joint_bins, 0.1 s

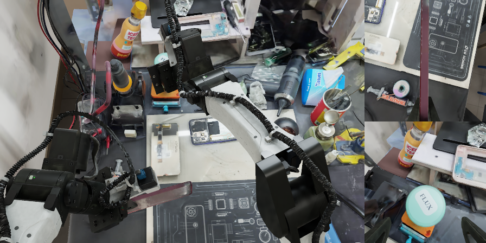R joints 23 131 110 -19 0 0, 578 18 127, 70 30 -64, 40 -92 0, 94. L joints -8 76 57 -59 30 64, 239 111 136, 11 -51 -85, -97 -24 2, 8. Camera 61 17 811, 47 -2 -88, -5 -100 0

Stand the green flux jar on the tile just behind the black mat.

128 128 128 128 128 128 255 128 128 128 128 128 128 0
